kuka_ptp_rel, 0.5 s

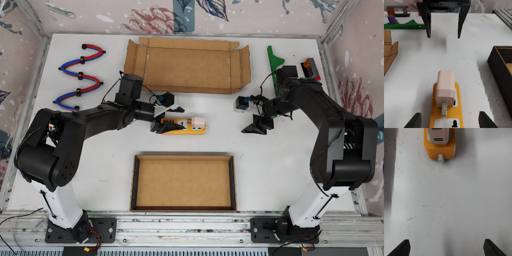R joints 1 110 75 -52 -36 -86, 343 -199 61, 1 60 -80, 100 -4 -2, 75. L joints -21 113 59 7 61 42, 336 15 88, -2 -93 -35, -100 1 3, 58. Camera -12 -4 847, 38 -2 -92, 0 -100 2

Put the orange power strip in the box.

R: PTP_REL {A1 -1.03, A2 0.29, A3 0.47, A4 -0.78, A5 -0.07, A6 -1.09}
R: GRIP(76.4)
L: PTP_REL {A1 -3.96, A2 -0.34, A3 12.10, A4 -23.03, A5 -12.57, A6 6.57}
L: GRIP(58.0)
